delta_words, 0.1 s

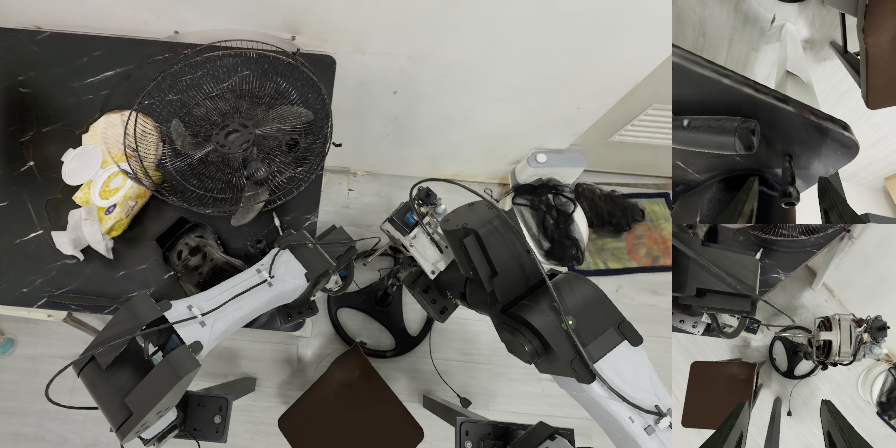R 116 577 117, -36 87 35, 70 0 71, 50. L -97 789 90, -24 97 -10, 38 0 -92, 44. Camera 820, 0 95 30, 100 0 0

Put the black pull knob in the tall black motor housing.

R right 0 open 1 L right 0 close 9
